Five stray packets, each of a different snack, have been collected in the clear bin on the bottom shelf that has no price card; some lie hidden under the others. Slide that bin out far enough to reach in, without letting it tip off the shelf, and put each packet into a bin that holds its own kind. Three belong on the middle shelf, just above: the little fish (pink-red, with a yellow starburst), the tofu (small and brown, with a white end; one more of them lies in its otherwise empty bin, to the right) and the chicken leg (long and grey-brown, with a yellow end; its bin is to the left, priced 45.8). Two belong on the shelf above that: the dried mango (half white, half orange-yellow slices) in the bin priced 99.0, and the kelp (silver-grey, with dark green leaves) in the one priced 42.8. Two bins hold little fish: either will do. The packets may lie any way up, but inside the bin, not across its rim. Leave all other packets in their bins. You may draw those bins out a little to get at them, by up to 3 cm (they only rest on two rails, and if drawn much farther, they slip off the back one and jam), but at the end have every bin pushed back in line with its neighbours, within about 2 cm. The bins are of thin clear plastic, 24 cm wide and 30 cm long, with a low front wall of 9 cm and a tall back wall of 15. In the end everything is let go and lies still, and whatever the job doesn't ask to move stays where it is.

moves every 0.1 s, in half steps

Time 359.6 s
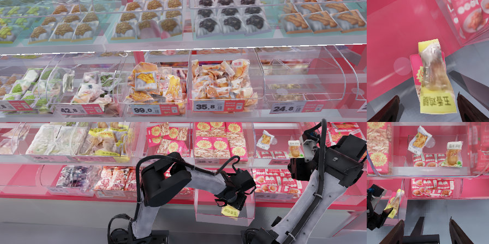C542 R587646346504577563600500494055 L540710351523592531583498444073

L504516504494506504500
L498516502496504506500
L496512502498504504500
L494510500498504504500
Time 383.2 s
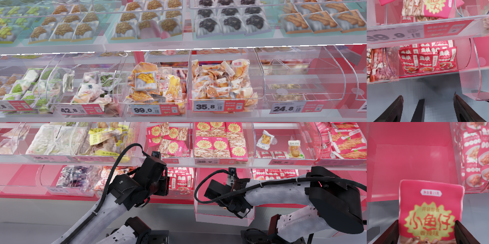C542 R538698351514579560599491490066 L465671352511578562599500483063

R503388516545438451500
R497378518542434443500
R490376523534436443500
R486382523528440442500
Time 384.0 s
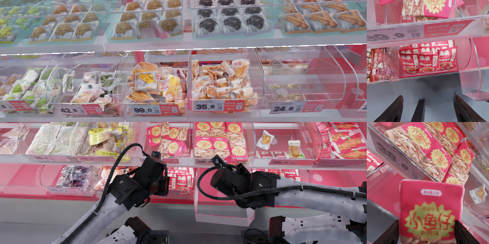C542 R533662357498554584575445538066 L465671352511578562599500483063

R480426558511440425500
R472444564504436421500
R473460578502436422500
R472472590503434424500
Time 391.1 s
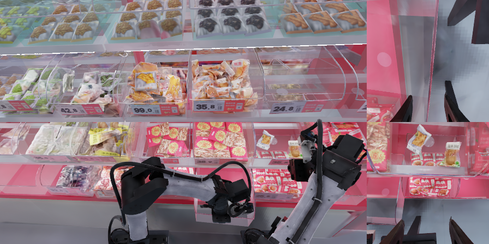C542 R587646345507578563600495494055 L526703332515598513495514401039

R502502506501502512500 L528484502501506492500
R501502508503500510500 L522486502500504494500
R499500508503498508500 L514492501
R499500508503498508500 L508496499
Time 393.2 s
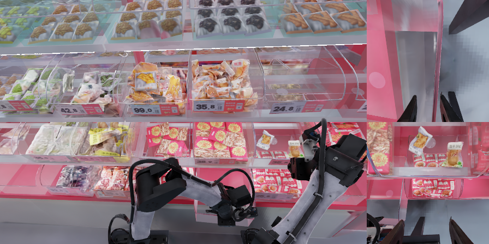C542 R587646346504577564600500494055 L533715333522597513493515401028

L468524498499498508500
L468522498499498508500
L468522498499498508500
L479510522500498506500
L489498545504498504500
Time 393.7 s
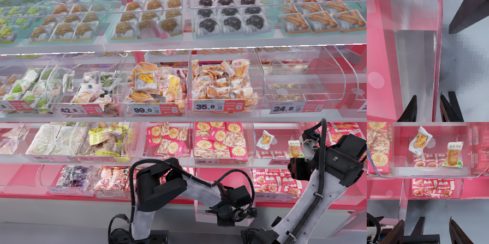C542 R587646346504577564600500494055 L532715333522597513493515401028

L497490568508500503500
L504482584512500501500
L508478606522498498500
L507474624528494498500
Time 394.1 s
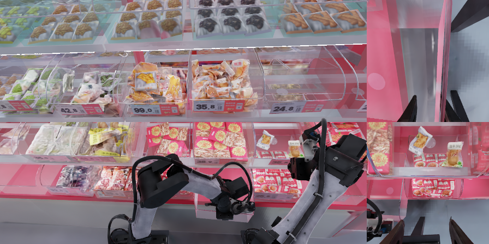C542 R587646346504577563600500494055 L533715340521597511491513401028

L503474622532494502500
L500476618532496502500
L502476606530496502500
L501476596528494502500
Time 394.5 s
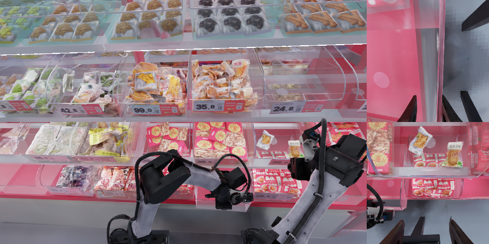C542 R587646346504577563600500494055 L533715350521596517490519402028

L500476584526494502500
L497476576524492500500
L497478566522492500500
L498478560520492501500
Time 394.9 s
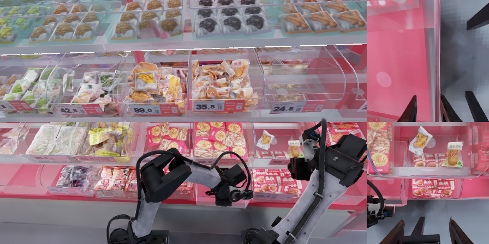C542 R587646346504577563600500494055 L534715353521596519489522403028

L498478556520490501500
L498478556520490501500
L496478556520490501500
L496478556520490501500
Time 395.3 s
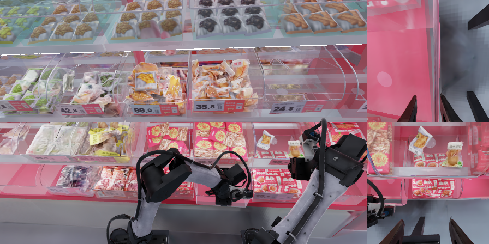C542 R587646346504577563600500494055 L534714355521596521489523403028

L496478550518490501500
L497482536514492501500
L498488522510496501500
L499492508
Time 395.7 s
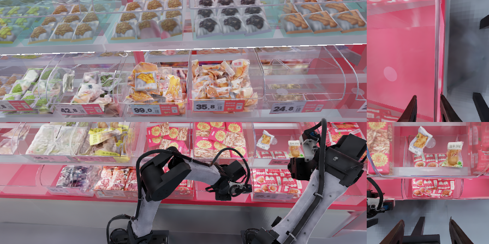C542 R587646346504577563600500494055 L533713360520594527492529405028

L498496502
hold
hold
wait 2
L500498500500500500533
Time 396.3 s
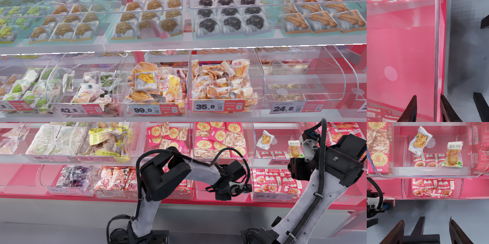C542 R587646346504577563600500494055 L533712361519594529493531405036

L500498500500500500533
L503500488496502496515
L510502475490506495500
L510504473490506495500
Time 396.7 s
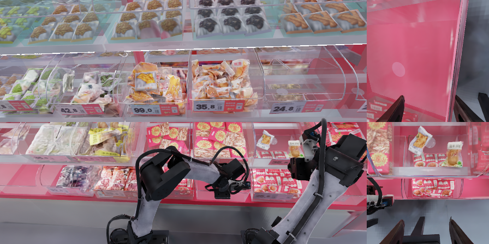C542 R587646346504577563600500494055 L532711364518593533495535406060

L506504475490506497500
L510472467494506494500
L513438457497506492500
L506420449499504492500
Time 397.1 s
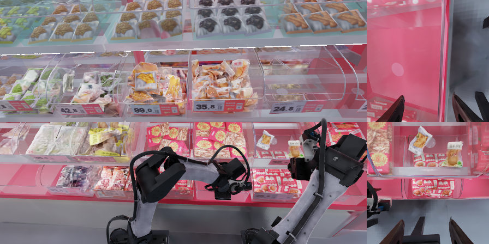C542 R587646346504577563600500494055 L533706360521593531492533406060

L502418450499502492500
L468438448498498498500
L442452446496494502500
L436458448498494500500
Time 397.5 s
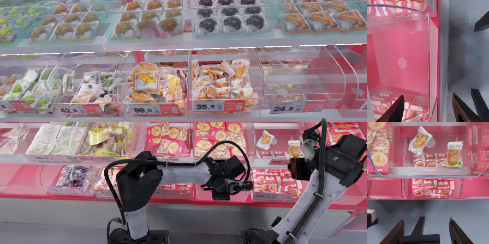C542 R587646346504577563600500494055 L529691352525592531492533406060

L439466454498494502500
L451494463497494508500
L458520469495494512500
L464534476495494514500
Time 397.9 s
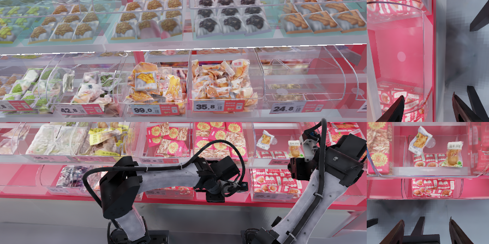C542 R587646346504577563600500494055 L523686347526592530493533406060

L467530480495496514500
L477522486497496510500
L481520489499496508500
L483522489499496508500
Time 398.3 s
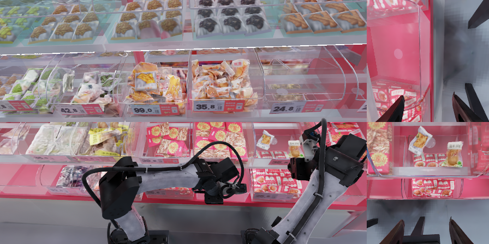C542 R587646346504577563600500494055 L522686346524593529493532405060

L481522491499496508500
L481522491499496508500
L481522491499496508500
L485518493499498508500
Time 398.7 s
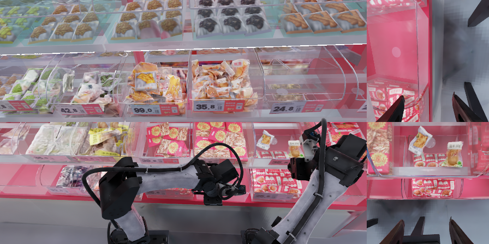C542 R587646346504577563600500494055 L520688346522593529493531405060

L490512497
L496508498
L498508498
L498506498
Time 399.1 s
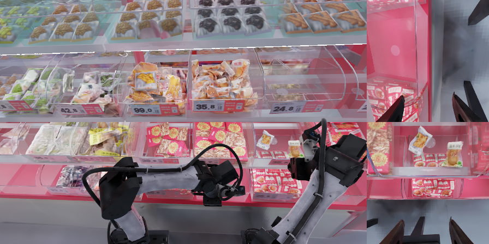C542 R587646346504577563600500494055 L520688345521593529493531405060

L498506500
L498506500
L500506500
L500506500
L500504500
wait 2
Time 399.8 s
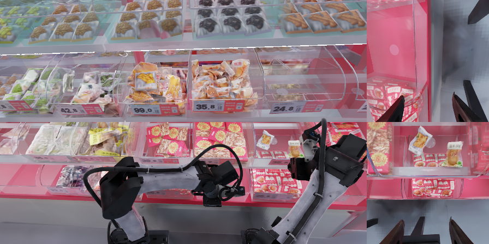C542 R587646346504577563600500494055 L520689345520594529493531405060

hold
hold
hold
hold
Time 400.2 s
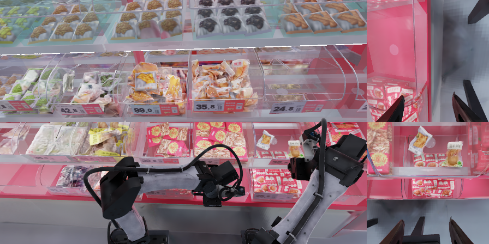C542 R587646346504577563600500494055 L520689345520594529493531405060

hold
hold
hold
hold
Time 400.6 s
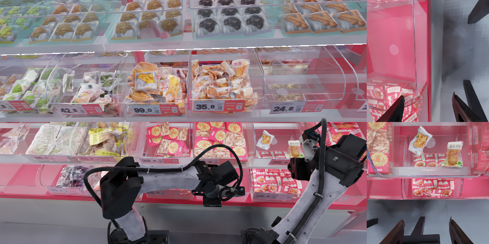C542 R587646346504577563600500494055 L520689345520594529493531405060

hold
hold
hold
hold
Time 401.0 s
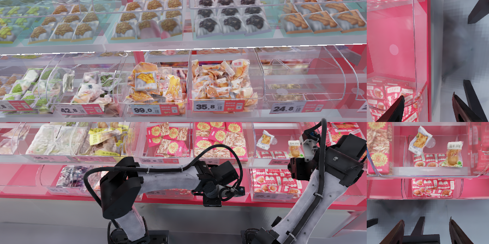C542 R587646346504577563600500494055 L520689345520594529493531405060

done
